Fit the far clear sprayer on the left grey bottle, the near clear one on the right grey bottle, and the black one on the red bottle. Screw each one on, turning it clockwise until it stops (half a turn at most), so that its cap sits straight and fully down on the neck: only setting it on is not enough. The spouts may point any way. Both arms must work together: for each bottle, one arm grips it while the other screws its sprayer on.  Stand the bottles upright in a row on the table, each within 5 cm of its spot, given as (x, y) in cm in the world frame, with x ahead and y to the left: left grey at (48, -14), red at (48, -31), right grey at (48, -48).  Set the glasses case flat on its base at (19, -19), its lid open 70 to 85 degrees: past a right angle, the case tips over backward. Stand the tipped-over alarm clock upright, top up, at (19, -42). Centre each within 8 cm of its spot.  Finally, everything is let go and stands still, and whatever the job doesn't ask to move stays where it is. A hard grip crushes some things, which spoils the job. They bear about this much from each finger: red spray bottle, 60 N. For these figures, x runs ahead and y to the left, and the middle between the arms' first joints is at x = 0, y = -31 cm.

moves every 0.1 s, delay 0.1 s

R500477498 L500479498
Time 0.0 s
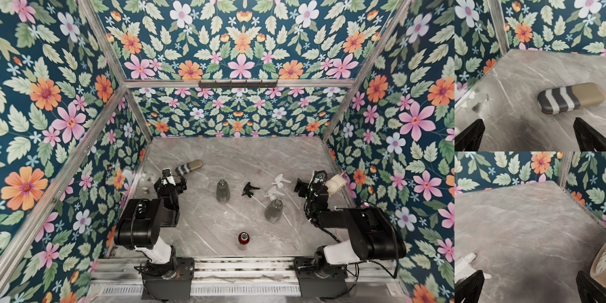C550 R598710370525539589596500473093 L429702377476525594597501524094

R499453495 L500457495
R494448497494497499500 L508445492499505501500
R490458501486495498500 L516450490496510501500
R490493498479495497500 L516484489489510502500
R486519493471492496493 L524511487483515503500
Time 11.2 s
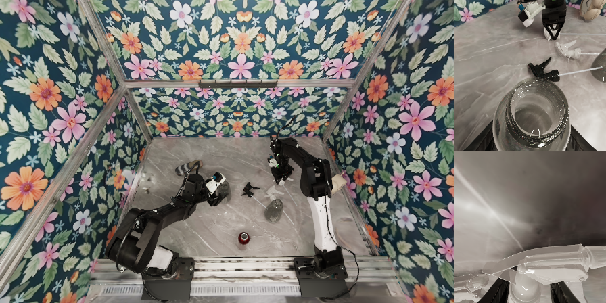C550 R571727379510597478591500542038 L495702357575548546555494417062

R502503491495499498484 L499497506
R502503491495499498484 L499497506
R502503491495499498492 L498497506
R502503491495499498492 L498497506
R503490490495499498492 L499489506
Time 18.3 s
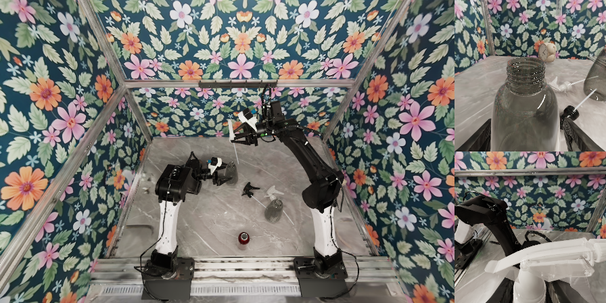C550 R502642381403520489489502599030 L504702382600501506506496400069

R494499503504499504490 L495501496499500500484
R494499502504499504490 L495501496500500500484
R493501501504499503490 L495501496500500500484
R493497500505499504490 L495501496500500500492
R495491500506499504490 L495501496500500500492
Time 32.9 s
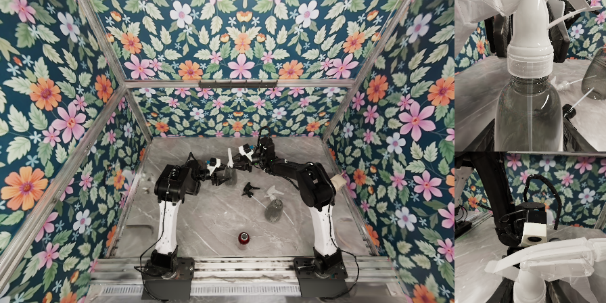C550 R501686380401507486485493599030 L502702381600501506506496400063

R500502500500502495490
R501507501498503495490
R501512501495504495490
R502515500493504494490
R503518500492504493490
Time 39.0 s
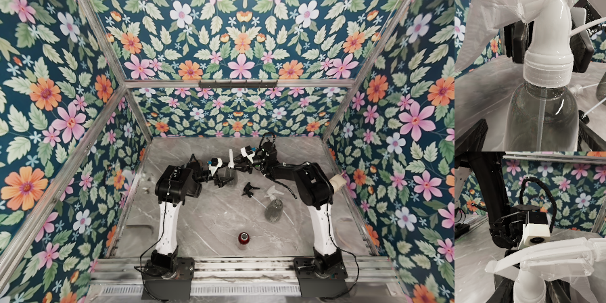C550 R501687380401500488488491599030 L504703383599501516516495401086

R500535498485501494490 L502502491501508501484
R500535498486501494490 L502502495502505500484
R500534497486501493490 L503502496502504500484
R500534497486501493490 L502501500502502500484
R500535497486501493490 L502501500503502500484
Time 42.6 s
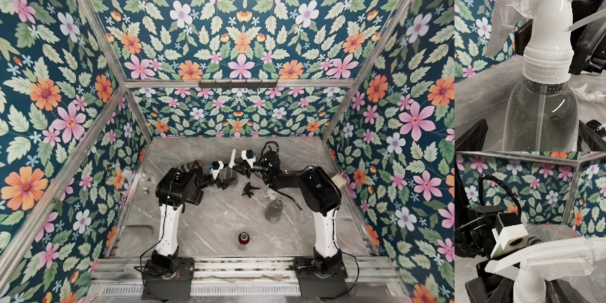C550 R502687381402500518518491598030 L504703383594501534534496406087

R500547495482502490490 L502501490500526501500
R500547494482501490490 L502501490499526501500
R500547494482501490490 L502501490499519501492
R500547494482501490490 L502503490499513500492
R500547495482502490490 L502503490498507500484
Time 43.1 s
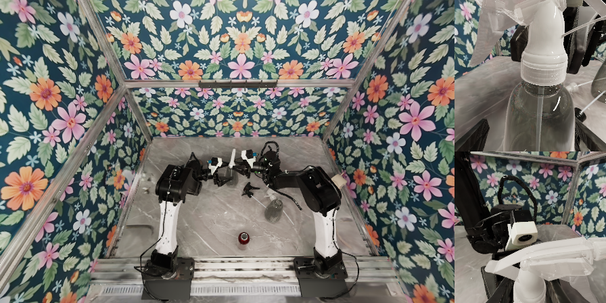C550 R502687381402500518518491598030 L504703382599501510510497401080

R500547495482502490490 L501502494499504500484
R500547494482502490490 L502499496501503500484
R500547494482501490490 L501499499501501500484
R500547494482501490490 L501499499501501500484
R500547494482501490490 L501499499501501500484
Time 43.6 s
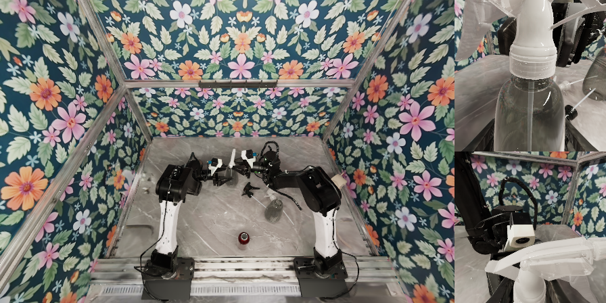C550 R502687381402500518518491598030 L504703381600501506506495400064

R500547494482501490490 L501499499501500500492
R500547495482501490490 L501499500501500500492
R500547494482501490490 L501499500501493500492
R500547495482502490490 L501499501501487500490
R500547495482502490490 L500499502501480500490
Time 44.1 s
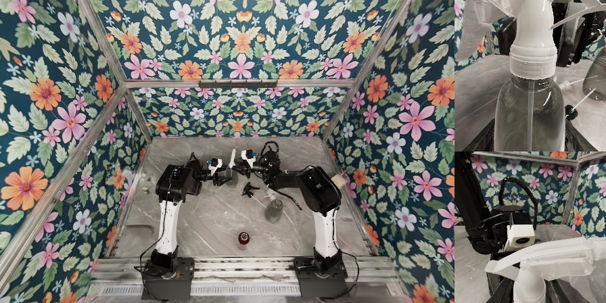C550 R502687381402500518518492598030 L504703381600501508508495400064

R501547495482502490490 L501499503501476500490
R501547496482502490490 L500499506501474500490
R502547497483503490490 L500499508501472501490
R502547498483503490490 L499499510501471501490
R502547499483504490490 L499499511501470501490
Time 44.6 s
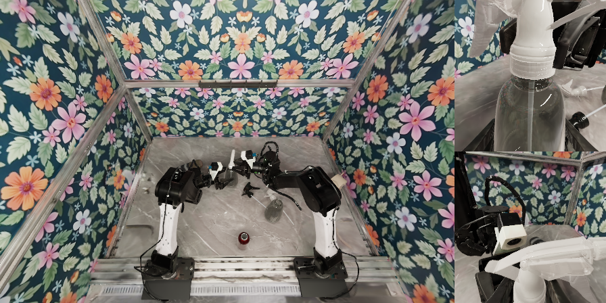C550 R501687380401500516516492598030 L504703380595501531531495405064

R502547499483504490490 L498499511501469501490
R501546499483504490490 L497499512501469501490
R500546498483504490490 L496499512501468502490
R499546498483504490490 L494499512501468502490
R498547497483503490490 L493499511501475502490
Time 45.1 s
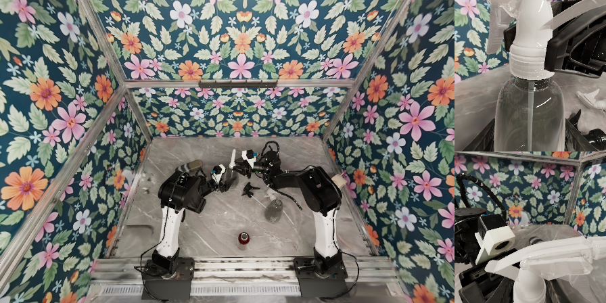C550 R502687380401500516516492598030 L505703380582501557557495418064

R500500500500500500490 L500500500500500500490
R500500500 L500500500500500500490
R499502500 L502500499
R499503500 L501500498
R499503500 L502501498
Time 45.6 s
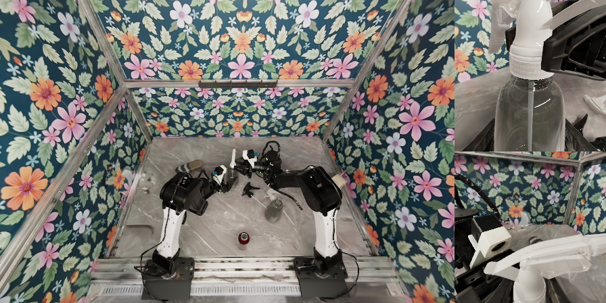C550 R503687380401500516516492598030 L506703381579501562562495421064

R500513499495501495490 L502500498
R500521497492502492490 L501500498500498500490
R500523497491502492490 L501500498
R501527497490503490490 L501500498
R501532496488503489490
R501535495486503488490 L500500499500497500490
R501538495486503488490 L499500500500496500490
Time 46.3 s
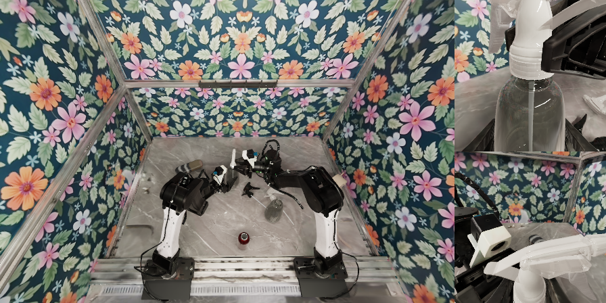C550 R503687380401503516516492598030 L506703380579501562562495421064

R501540495485503488490 L498500500501496501490
R501540495489505490490 L498500501501494501490
R501541495493507492490 L497500502501492501490
R500541496493509496490 L497500502500491501490
R499540499492510500490 L496500504500489501490
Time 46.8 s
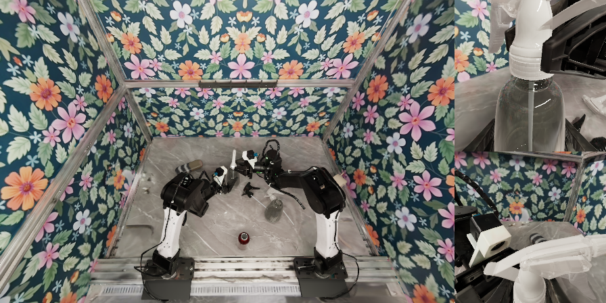C550 R504687379401503516516490598030 L507703379578500562562496422064

R498541502487512500490 L495500506499488500490
R497542504482513501490 L494501508498486499490
R496543505478515496490 L493501508498485498490
R496544506474515492490 L492501509498484498490
R495545505475514486490 L491501509498486498490
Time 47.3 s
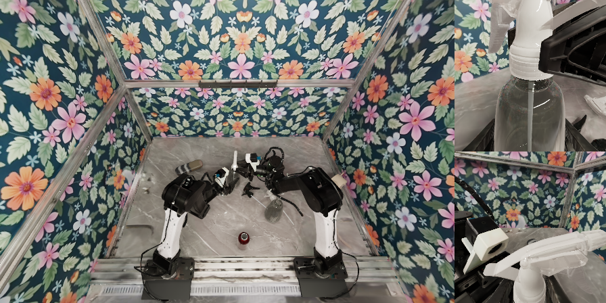C550 R505687378402495521521490597030 L508703378575501566566497425064

R496545504476512482490 L492501509499488499490
R496546502481510480490 L492501509500489500490
R497546501486509480490 L491500509500490500490
R496545501487508487490 L491500509501490501490
R496544502488508493490 L491500509501490501490
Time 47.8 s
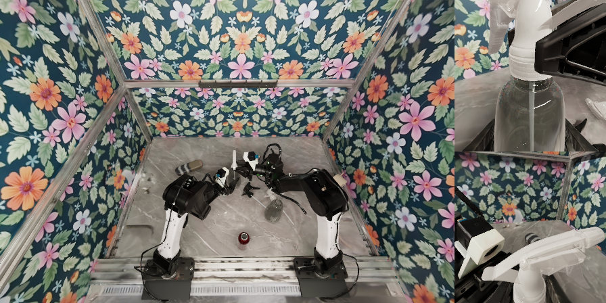C550 R504687378403503525525493597030 L508703378573501568568494427064

R497544502487508494490 L491500509501490502490
R497544502487508494490 L491500509501490502490
R497544502486508493490 L491500509501490502490
R496543502486508492490 L491500509501490501490
R496543502486508492490 L491500509501490501490
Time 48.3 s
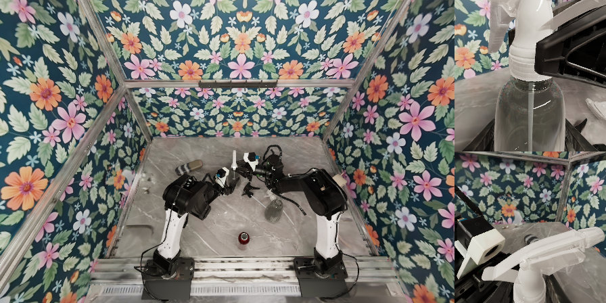C550 R504687378403501526525492596030 L508703378573501568568494427064

R496544502486507492490 L490500509501490501490
R496544502486507491490 L491500509501490501490
R496544502485507491490 L491500509501491501490
R497534502489506493490 L497500504500495501490
R497523501492504495490 L502500498499500501490
R498513500495502497490 L502500499
R499504499499500499490 L502500499
R498505499498500499514 L502500499
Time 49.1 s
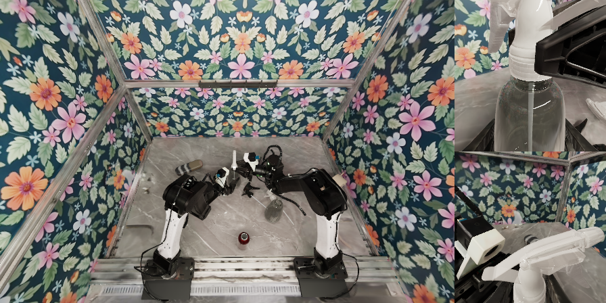C550 R504687378403500526525492596030 L508703378573501568568494427064

R498506499498500499513 L502500499
R498506500498501499510 L502501499
R498505500 L502501498
R499504500 L502501498
R498503501 L502501498
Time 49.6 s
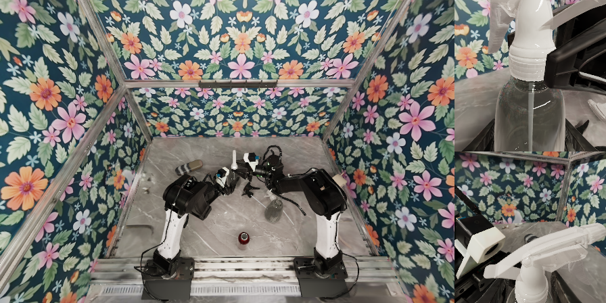C550 R504688378403501526525492596042 L508703379572501570570494428064

R498503501 L502501498
R498503501 L502501497
R509502498 L502501497
R519502496 L502501498
R530496493 L502501497
R537482492 L501500498
R539468490503499501500 L504492501
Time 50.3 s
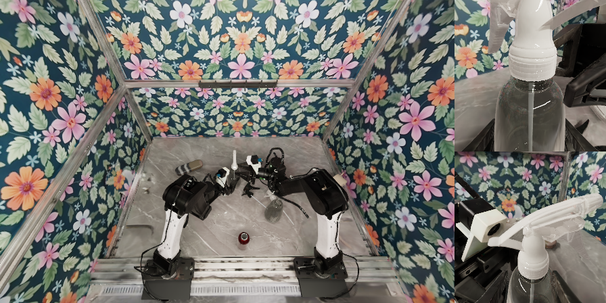C550 R510692377404504527527497596042 L508703379572501570570494428064

R538459488505498502500 L506484505
R526465489505497502500 L506484505
R513482490497500499500 L496479513502504499490
R503498491488504495500 L485474520504506497490
R500502492488504495500 L484473519505506497490
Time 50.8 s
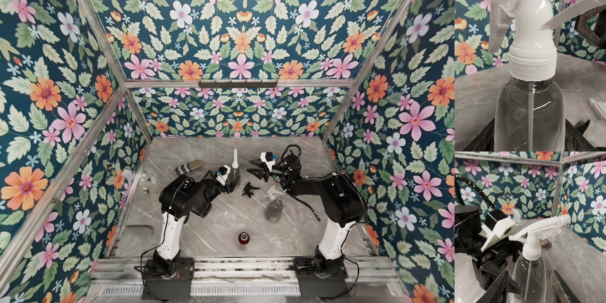C550 R522684375404503528528496596042 L508703381572507569570493429064

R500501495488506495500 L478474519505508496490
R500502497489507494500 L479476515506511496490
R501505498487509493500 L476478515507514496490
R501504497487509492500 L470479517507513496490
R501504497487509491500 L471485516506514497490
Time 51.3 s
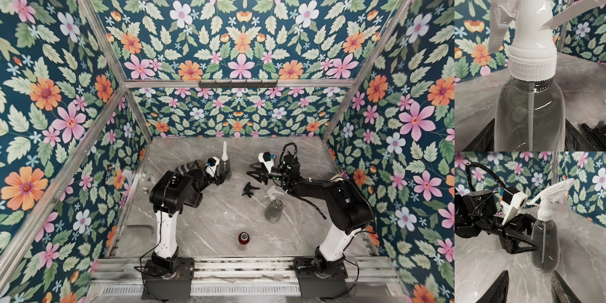C550 R522687373407515532534511593042 L494700391573506568568492427064

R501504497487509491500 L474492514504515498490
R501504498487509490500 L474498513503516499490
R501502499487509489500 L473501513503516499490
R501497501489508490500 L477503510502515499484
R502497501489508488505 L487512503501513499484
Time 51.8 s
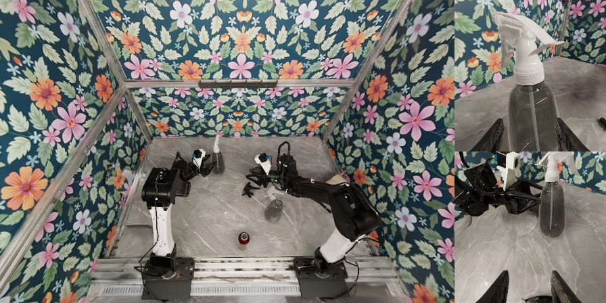C550 R522693370413535535545525586042 L478698402580502560560493421048

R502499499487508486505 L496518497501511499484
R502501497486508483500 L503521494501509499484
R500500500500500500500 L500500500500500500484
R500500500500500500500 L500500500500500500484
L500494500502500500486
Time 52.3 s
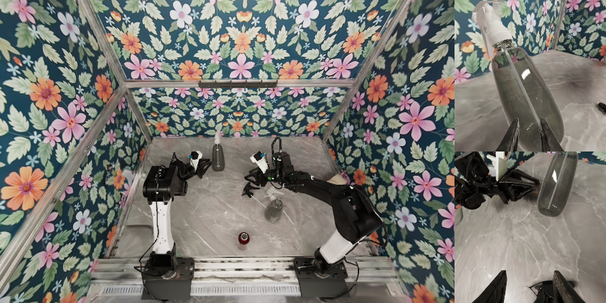C550 R522696369420549534552530580046 L477706402582505556557487419020

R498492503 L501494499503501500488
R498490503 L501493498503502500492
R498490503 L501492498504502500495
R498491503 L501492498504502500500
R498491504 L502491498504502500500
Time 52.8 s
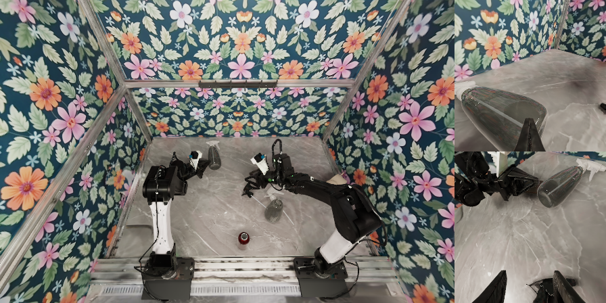C550 R522697369419549533552531580046 L476706402582507557558486419000

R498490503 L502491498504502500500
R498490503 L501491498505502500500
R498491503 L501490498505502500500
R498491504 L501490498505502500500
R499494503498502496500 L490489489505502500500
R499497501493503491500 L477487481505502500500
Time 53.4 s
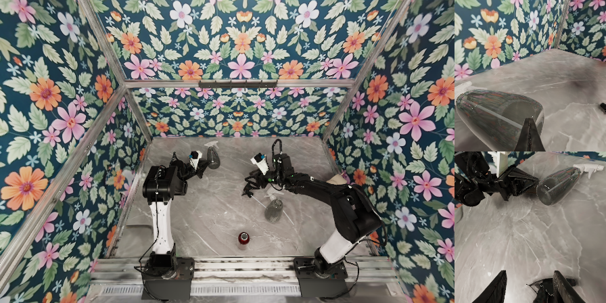C550 R522697369420549533552531580046 L476707402582507557558485420000

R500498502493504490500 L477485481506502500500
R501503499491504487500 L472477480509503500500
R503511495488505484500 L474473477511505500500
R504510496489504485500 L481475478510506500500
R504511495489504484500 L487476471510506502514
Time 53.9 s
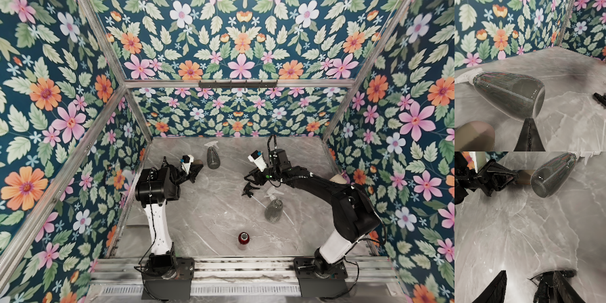C550 R522697370427561531558532575046 L465708396580509560560481422000

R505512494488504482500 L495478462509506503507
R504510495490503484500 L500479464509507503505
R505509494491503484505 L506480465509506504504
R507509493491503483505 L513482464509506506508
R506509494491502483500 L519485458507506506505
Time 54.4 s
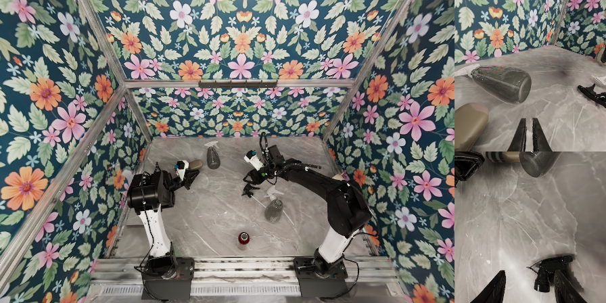C550 R522699369440576524566530569050 L462705384580510559559481422010

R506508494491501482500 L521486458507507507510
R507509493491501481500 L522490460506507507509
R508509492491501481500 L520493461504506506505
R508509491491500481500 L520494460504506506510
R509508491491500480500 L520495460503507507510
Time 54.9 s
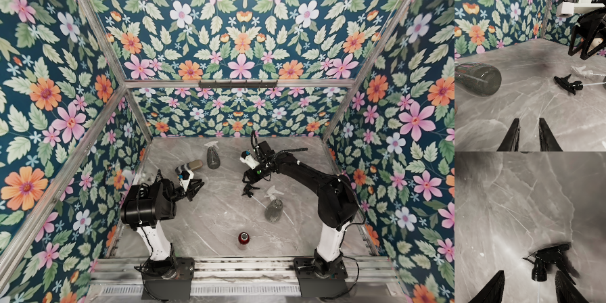C550 R522702368455588516572525565051 L469702366583515554556485418023

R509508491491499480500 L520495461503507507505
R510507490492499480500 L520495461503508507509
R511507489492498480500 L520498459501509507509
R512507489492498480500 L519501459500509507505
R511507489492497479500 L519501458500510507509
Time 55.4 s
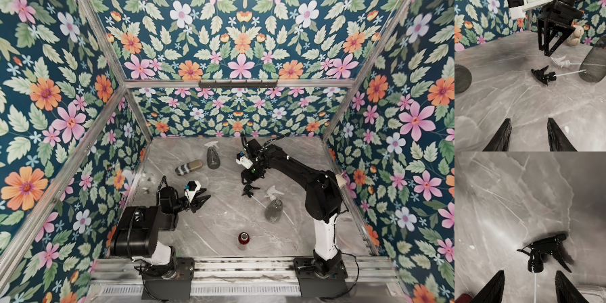C550 R522705368473596507575516564051 L477700350585522547550491414038

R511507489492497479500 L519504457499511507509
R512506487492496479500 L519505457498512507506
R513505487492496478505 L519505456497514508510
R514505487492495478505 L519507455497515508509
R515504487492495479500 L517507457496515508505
